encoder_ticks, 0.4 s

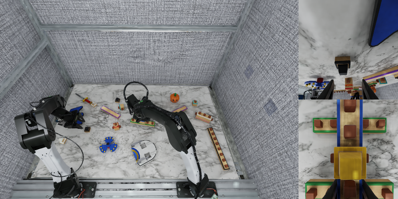R joints 41 123 99 -49 19 50, 397 -29 63, 42 -7 -91, -19 -98 -1, 31. L joints 21 113 82 -66 26 -67, 342 352 60, 5 -45 -89, 100 -1 6, 44. Camera -128 -60 869, 64 -1 -77, 0 -100 1
2518,3446,3174,1489,2268,2613,31,2285,3334,2984,1296,2345,1291,44

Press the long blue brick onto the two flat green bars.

2518,3455,3173,1493,2270,2612,0,2285,3334,2984,1296,2345,1291,44
